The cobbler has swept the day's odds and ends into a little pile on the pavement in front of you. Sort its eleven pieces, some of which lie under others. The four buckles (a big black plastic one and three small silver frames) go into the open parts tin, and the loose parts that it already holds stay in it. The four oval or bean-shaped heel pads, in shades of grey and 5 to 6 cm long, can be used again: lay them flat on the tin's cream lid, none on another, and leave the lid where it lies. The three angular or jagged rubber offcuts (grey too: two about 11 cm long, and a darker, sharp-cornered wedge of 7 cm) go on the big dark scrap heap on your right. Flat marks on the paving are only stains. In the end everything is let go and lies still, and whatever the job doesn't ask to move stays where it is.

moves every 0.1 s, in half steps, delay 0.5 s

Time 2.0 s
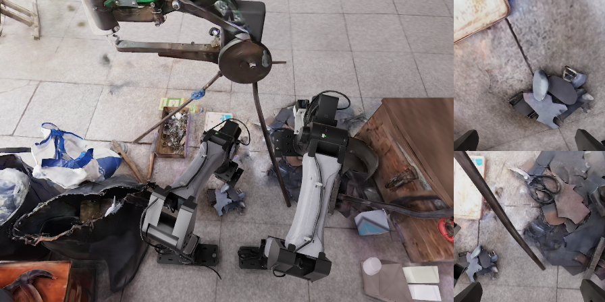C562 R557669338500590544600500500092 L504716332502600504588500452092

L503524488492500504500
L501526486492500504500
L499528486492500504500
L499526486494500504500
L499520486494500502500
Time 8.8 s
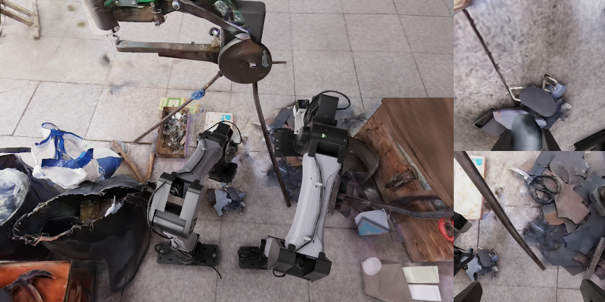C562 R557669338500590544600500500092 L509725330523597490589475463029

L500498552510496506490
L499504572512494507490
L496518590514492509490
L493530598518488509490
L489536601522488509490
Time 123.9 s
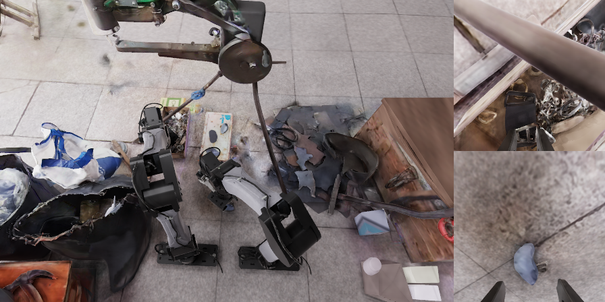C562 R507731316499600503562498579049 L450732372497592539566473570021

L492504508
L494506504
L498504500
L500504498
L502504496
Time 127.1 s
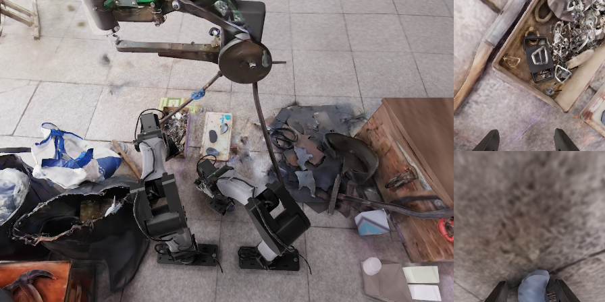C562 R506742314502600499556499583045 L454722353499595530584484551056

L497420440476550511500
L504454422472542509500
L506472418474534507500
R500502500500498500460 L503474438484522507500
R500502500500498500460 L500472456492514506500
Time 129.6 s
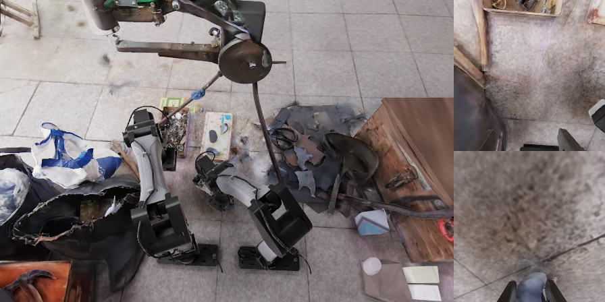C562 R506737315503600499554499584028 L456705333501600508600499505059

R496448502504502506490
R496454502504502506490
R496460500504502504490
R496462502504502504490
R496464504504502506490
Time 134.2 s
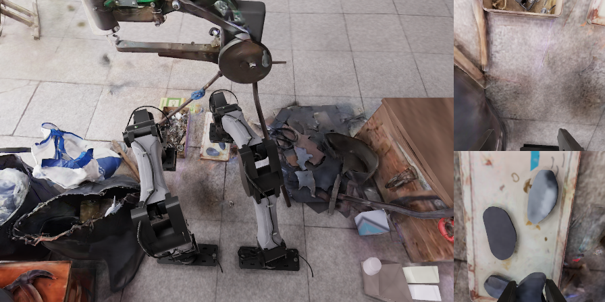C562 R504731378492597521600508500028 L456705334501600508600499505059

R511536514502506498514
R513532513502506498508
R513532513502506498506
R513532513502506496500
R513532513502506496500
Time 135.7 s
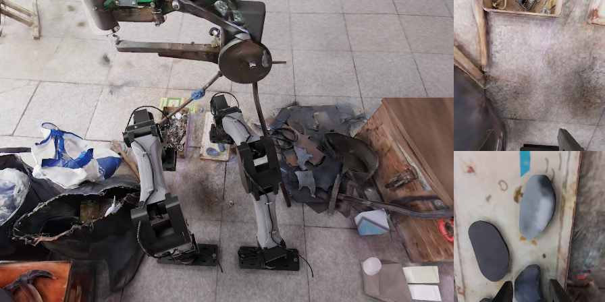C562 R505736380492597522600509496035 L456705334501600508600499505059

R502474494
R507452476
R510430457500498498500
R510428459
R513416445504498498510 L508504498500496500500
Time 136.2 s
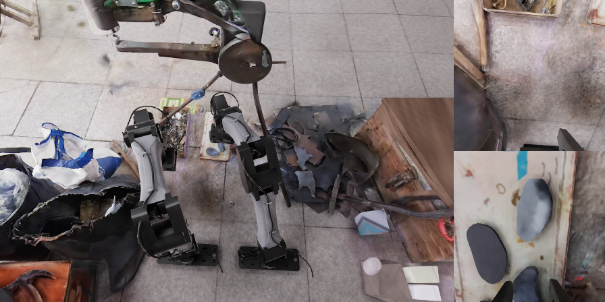C562 R505736381494597523600508495035 L456705334501600508600499505059

R517418433506496498510 L514506495500492500500
R520424415504496496506 L522510493500488500500
R513434433504496496500 L520510491498490498500
R513438435504496496515 L533516482498484498500
R517446425502496496515 L545520476498478498500
R522446409502496496508 L559526469498472500500
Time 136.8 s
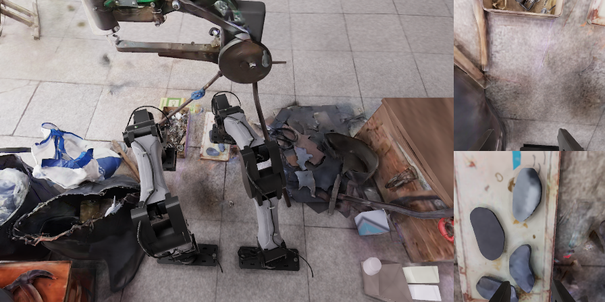C562 R508730376495597523600506495042 L456705334501600508600499505059

R513446429504496498500 L545516474500474500500
R517446431504496498500 L545518474500470502495
R523452425 L549524474500466502495
R532456408500496496500 L565532467498462502500
R525458427 L547524472498468502500
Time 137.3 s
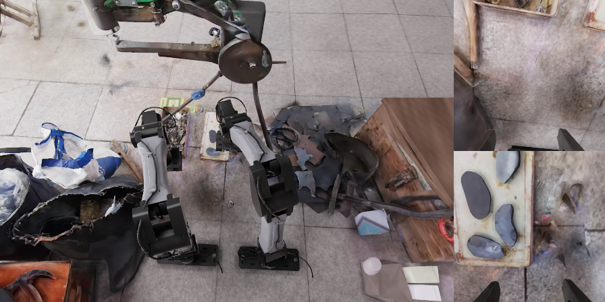C562 R513722363498597524600503495059 L462707333501600506599498513059

R531456430 L545522474500464502490
R539462428498496496500 L547524474500460502490
R548462416496496496500 L561532467500460502494
R541464430496496496500 L545524472500466502500
R551466436496494496500 L541524474500462504500
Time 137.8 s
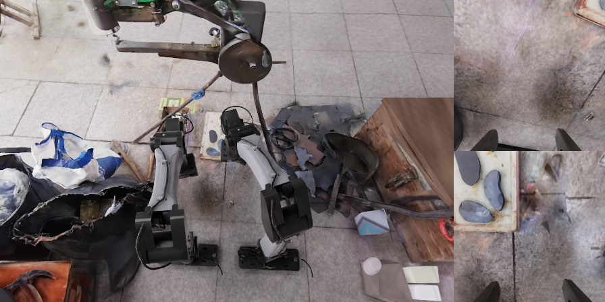C562 R518716351499597525600502495059 L473712329501600504596498527056

R559470435494494496500 L543524474500460504500
R571468429492494496500 L553528468500458504500
R549470438494492498500 L537522472500466502500
R549472444492488500500 L533522476500462502500
R556478447490488502500 L535524476500460502500
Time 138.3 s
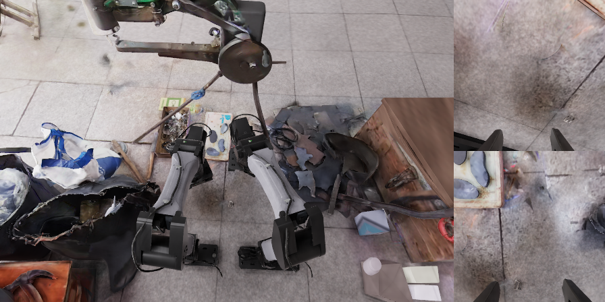C562 R524709340500597526600502493059 L484716326501600503590498543046

R570476447490488504500 L547530470498460502500
R544476454492486506500 L533526472498466504500
R538474456494482508500 L529528475496464504500
R540470462496482508500 L531532475494462504500
R556464465498484508500 L537538470492460504500
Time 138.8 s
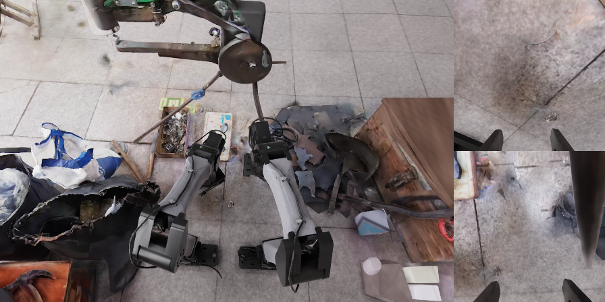C562 R538705334504597525599498489059 L494720323500600503581498559046

R537462474502482508500 L527534475494468504500
R527462479504480508500 L521536477494468504500
R519468479504480508500 L517536477494470504500
R521470481504482508500 L517538475494472504500
R515470485504482508500 L513536475494476502500
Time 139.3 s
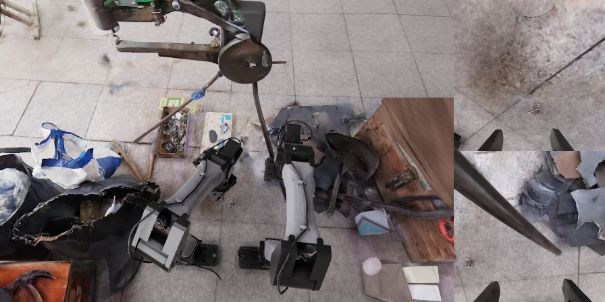C562 R554704328506598518599497486059 L504723320501600503569497572046

R508472490504482508500 L509530478494478502500
R500476492502484508500 L505526478494482502500
R496480492502486508500 L501528478494488504500
R494482492504486508500 L497530476494492504500
R494480492504488508500 L495532476492494504500
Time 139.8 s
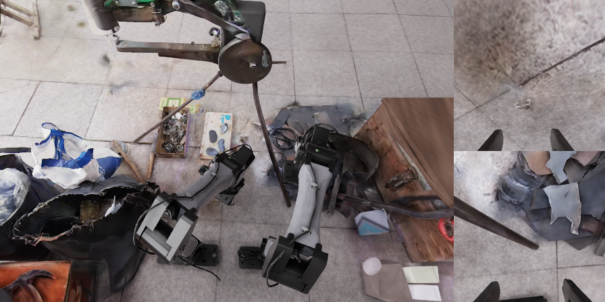C562 R565701324506598518599496487059 L511727318501600502556498583046

R494478494504488508500 L493530478492494504500
R494478496504488508500 L495530478492494504500
R490480496504488508500 L493526476492496504500
R484482497504490508500 L491522476492498504500
R480482499504490510500 L491516476494498504500
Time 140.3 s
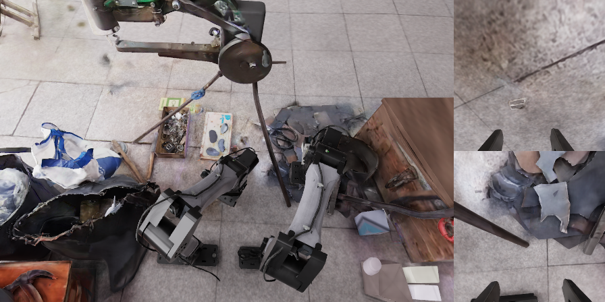C562 R570700323506598517599496489059 L514730318501600503549497587046

R480482499506490510500 L489516476492500504500
R480482499506490510500 L489516474492500504500
R478482499506490508500 L487516475492500504500
R480484499504492506500 L489512478494500504500
R486486499504496504500 L495506486
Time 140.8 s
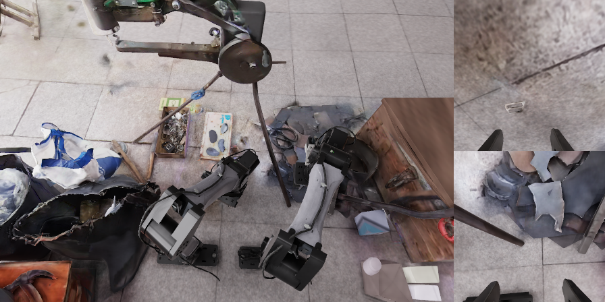C562 R572699322506598517599496490059 L514732318501600503547497588046

R490490498 L498500494
R494494500 L498500496
R496496500
hold
hold
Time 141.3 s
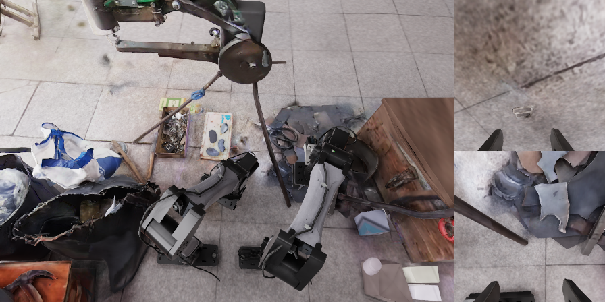C562 R571698322502598518600499493059 L513734316500600501547500588046

hold
hold
L496510498498492500500
L496524496498484500500
L496536498500484500500
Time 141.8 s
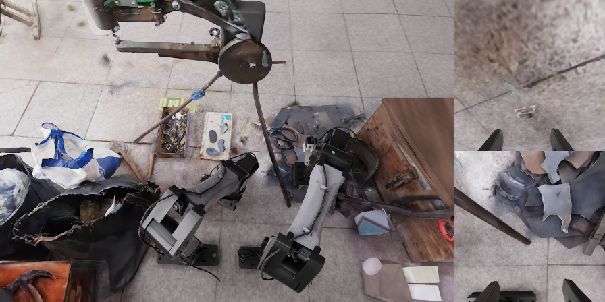C562 R570697322501598519600500494059 L513734315499600500547500588046

L502542504502490498500
L506538510504494498500
L509530514504496498500
L511520516504498496500
L509514514
L507510512
L504508510
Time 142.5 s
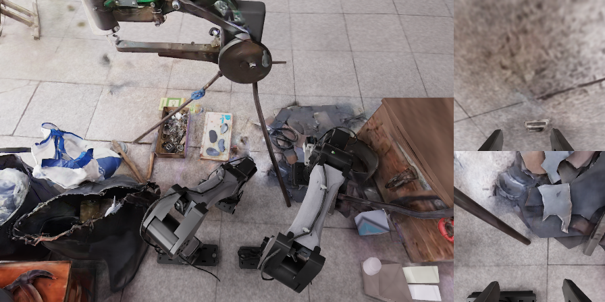C562 R570697322501598519600500494059 L511739313498600498542503591046

L504508508
L504508506
L504506506
L502506506
L502506506
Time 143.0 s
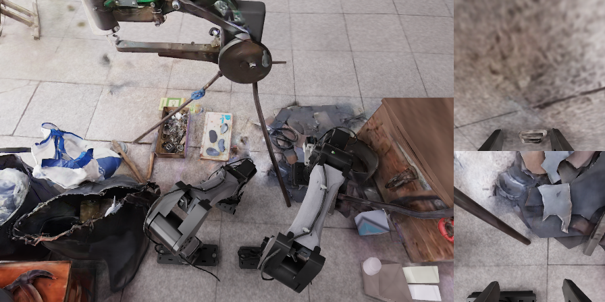C562 R570697322501598519600500494059 L512741314499600499541501591046

L504506506
L504506506502500500460
L504506506502500500460
L498506498498500502475
L496506496498500502477
L496506496498500502477
L496506496498500502477
L496496496
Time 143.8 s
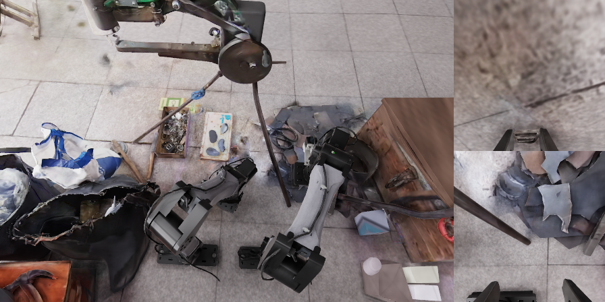C562 R570697322501598519600500494059 L513742315501600501541499591025

L496488496
L496472496
L496456496
L496432496
L500410500
L500412500
L494424494
L489450488
L489464488
L494468494
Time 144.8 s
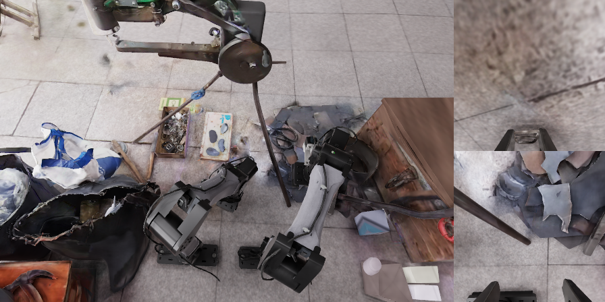C562 R570697322501598519600500494059 L513738315500600499541501591024

L498470498
L498470500
L500470502
L500474502
L498484500
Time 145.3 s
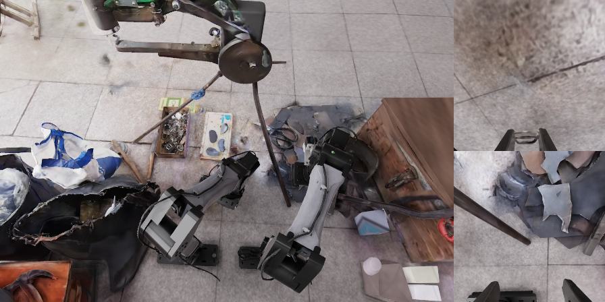C562 R570697322501598519600500494059 L513731315499600499541502591024

L496494498
hold
hold
hold
hold
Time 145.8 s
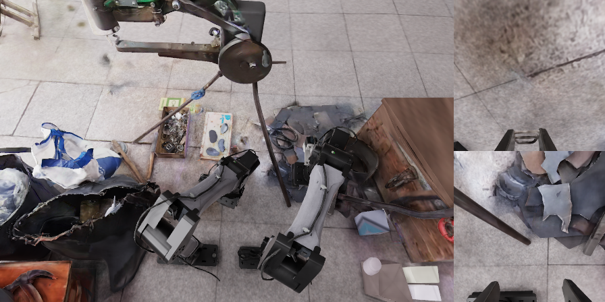C562 R570697322501598519600500494059 L513728315500600500541500591024

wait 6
L495498512502500502490
L485498521504500502490
L466496540510500504490
L448496554514502507490
L439494567523504511490
L437492575529508513490
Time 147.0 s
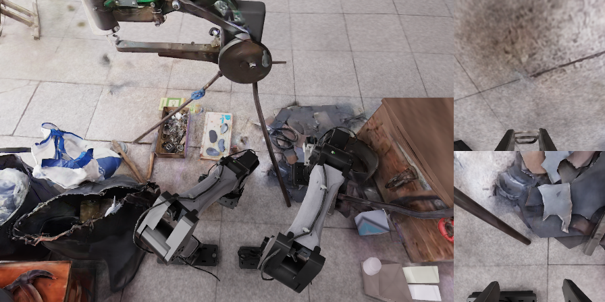C562 R570697322501598519600500494059 L512727315500600499541501591024

L440490579533510512490
L436488581533510514490
L432490579533510514490
L430490579535510516490
L451494560527510513490
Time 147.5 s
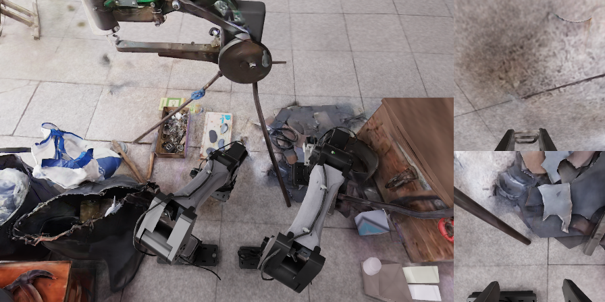C562 R570697322501598519600500494059 L504726322498600504538497592024

L453498558523510513490
L449502560519508513490
L435502573521506513490
L453504560517506511490
L455506568515506511490
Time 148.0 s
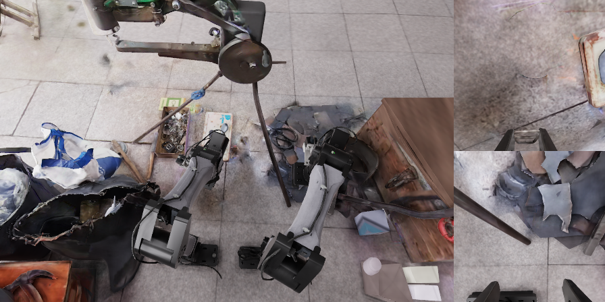C562 R570697322501598519600500494059 L491723335492598520540484590024

L454506576515506511490
L442502591517504511490
L457500574516504509490
L460502578516504509490
L456506580516504509490
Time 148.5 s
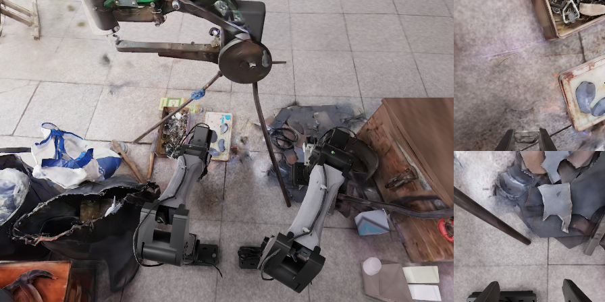C562 R570697322501598519600500494059 L481722342489595529542479588024

L442510595516502509490
L458508576514504507490
L460512578516504507490
L458516580516504507490
L452522586516502505490
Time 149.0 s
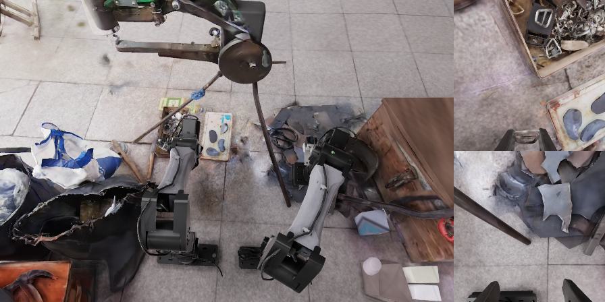C562 R570697322501598519600500494059 L472722352485593533544476587024

L462518576514502505490
L473520567514504503490
L481524561514506503490
L481528557514504501490
L482528553512504501490
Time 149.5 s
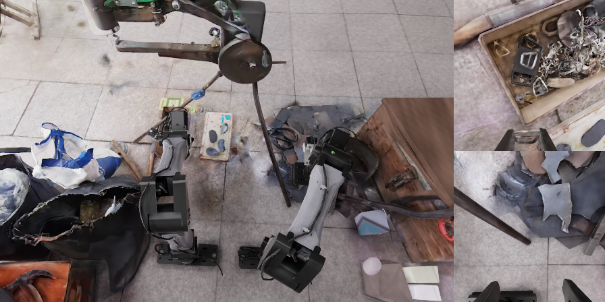C562 R570697322501598519600500494059 L462724363481591536544475586024

L486522551512502501490
L492516546512502501490
L496518540512502501490
L496522534510502500490
L496526532510502500490
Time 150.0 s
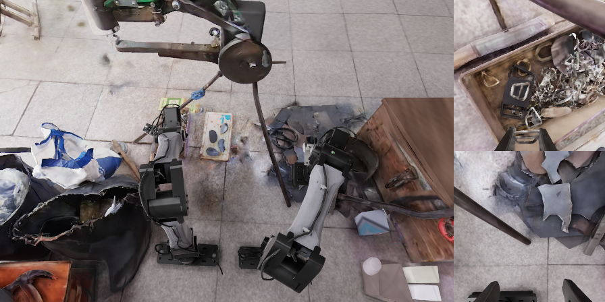C562 R570697322501598519600500494059 L456728369480590538544474586024

L495532528508502500490
L497528526508502500490
L501524522506502500490
L501522520506502500514
L501520518506502500512
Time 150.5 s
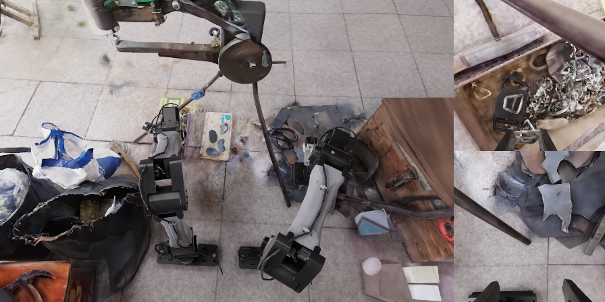C562 R570697322501598519600500494059 L455729373479589540545472585024

L501520518506502500510
L503520516
L503520516
L503522516
L503520512
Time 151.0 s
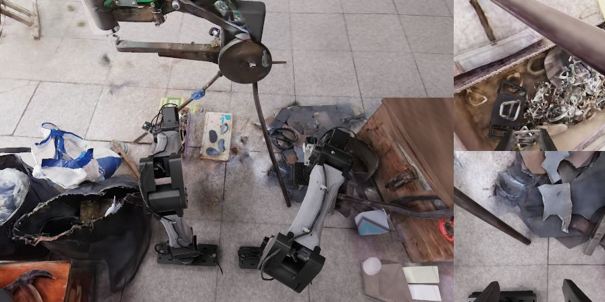C562 R570697322501598519600500494059 L454730374479588542545471584030

L502516506
L502508504
L502504502
hold
L502504498
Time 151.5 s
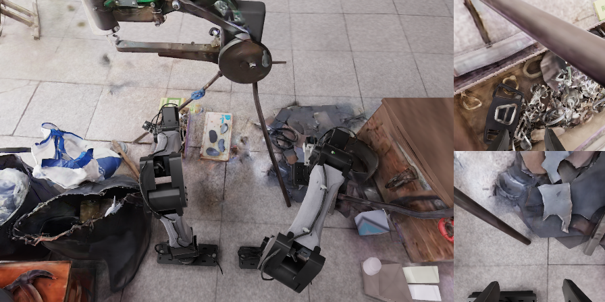C562 R570697322501598519600500494059 L454731375479588543545470584035

hold
L502490496
L502476492496502500500
L504454468494510502500
L509432445490518502500
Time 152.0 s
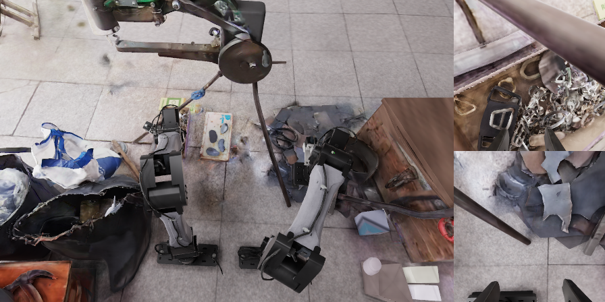C562 R570697322501598519600500494059 L454732376479587545546468583035

L510420423488526505509
L512424407486530507509
L511448399482532507505
L513468391476536505512
L515472389474540505512
L512474407480534505506
L514472411480540505506
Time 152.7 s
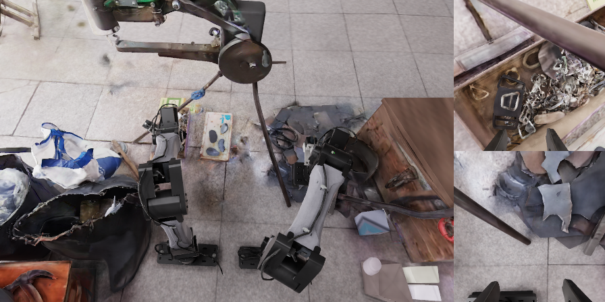C562 R570697322501598519600500494059 L455725371482588544553471579041

L514472409478544503506
L512470407474550503500
L512468411472552503500
L513466427472554503500
L509456445472556503500
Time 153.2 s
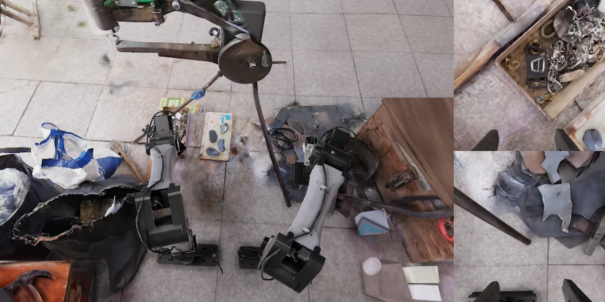C562 R570697322501598519600500494059 L457719355486591538570482569055

L503440470476556501500
L497438482474554501500
L497448468468554500500
L500454450466554500500
L505464438470542497500
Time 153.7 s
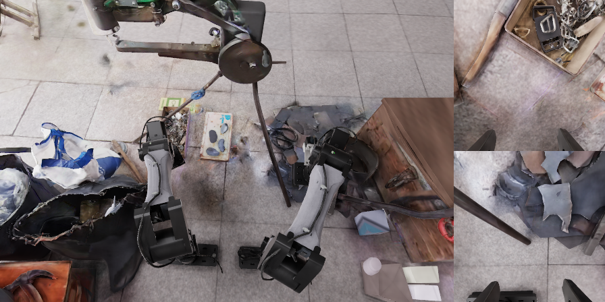C562 R570697322501598519600500494059 L457717343493596527587493548059

L509472442478530497500
L511482445482520495500
L510480453486514497500
L508478458490510496500
L508478464492506496500
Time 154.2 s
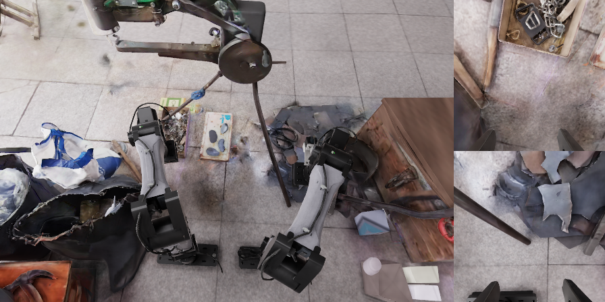C562 R570697322501598519600500494059 L455708343497598518598500518059

L506476468494502496500
L509476472
L509476476
L509476476
L507476478
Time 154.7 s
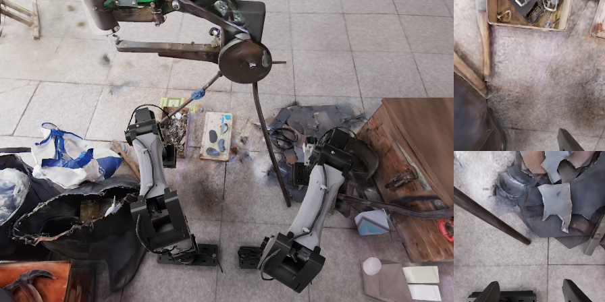C562 R570697322501598519600500494059 L455707337499600510600501506059

L507476482
L505478488
L506488492
L504496494
hold
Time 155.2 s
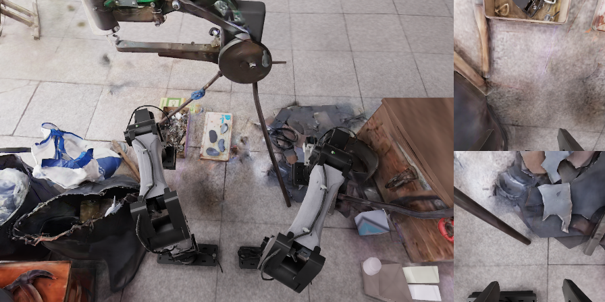C562 R570697322501598519600500494059 L455707336500600508600500505059

hold
hold
hold
hold
hold
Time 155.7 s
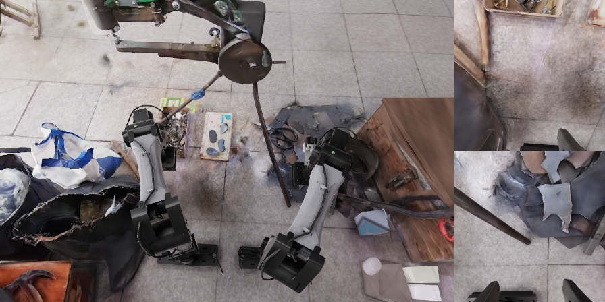C562 R570697322501598519600500494059 L456704333500600507600499505059

hold
hold
hold
hold
hold
